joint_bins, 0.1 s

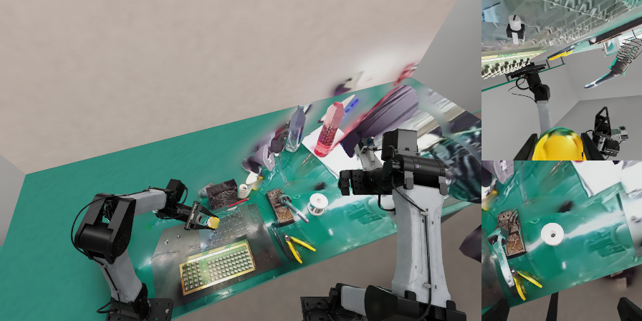R joints -13 76 98 -84 -7 -12, 273 -353 317, 48 0 -87, 1 -100 0, 95. L joints -12 107 56 -38 73 -71, 259 89 105, -20 -93 -30, 90 -30 33, 39. Camera -103 -30 876, 65 2 -76, 0 -100 -2

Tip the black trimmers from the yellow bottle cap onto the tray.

128 128 128 128 128 128 255 128 128 128 128 128 128 94
